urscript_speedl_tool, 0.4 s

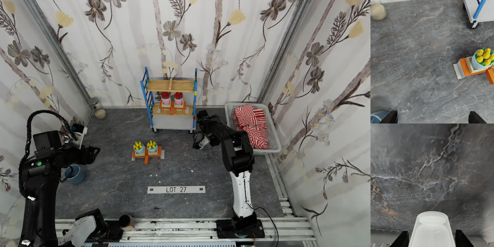R 178 851 568, 39 90 21, -41 -4 91, 42. L -407 640 382, 13 71 69, 99 -1 -17, 70. Camera 891, 0 77 63, 100 0 0

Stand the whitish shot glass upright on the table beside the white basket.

speedl(in_tool([-0.001, 0.000, 0.000, -0.01, 0.00, 0.00]), a=5) # right
rq_move(158) # right
speedl(in_tool([0.000, 0.000, 0.000, 0.00, 0.00, 0.00]), a=5) # left
rq_move(66) # left
